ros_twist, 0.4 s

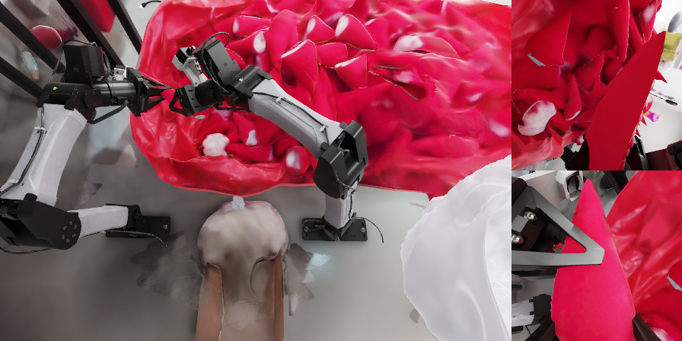R 292 136 265, 11 81 -57, 66 -49 -57, 54. L 324 179 274, 46 -69 -56, 49 -33 81, 16. Camera -102 -75 854, 33 2 -94, 2 -100 -1

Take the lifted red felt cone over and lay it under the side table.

right_twist: {linear: {x: 0.001, y: 0.000, z: 0.000}, angular: {x: 0.00, y: 0.00, z: 0.00}}
right_gripper: {position: 0.054}
left_twist: {linear: {x: 0.000, y: 0.000, z: -0.001}, angular: {x: 0.00, y: 0.00, z: 0.00}}
left_gripper: {position: 0.009}
